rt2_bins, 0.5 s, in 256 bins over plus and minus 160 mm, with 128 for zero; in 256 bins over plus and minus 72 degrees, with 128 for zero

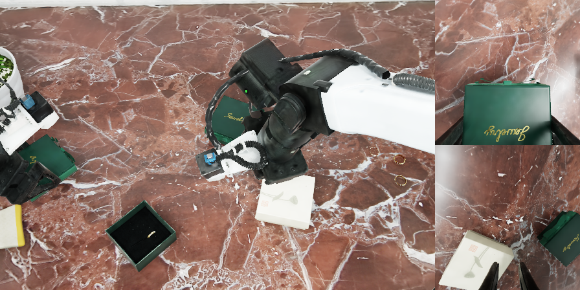R 258 -79 93, 16 21 -96, 92 31 22, 24. L 275 277 77, 36 -40 -84, -73 -68 1, 84. Camera -119 -12 727, 55 0 -83, -1 -100 0

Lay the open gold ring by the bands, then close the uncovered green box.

0 94 222 119 128 142 153 190 128 128 128 128 128 128 35
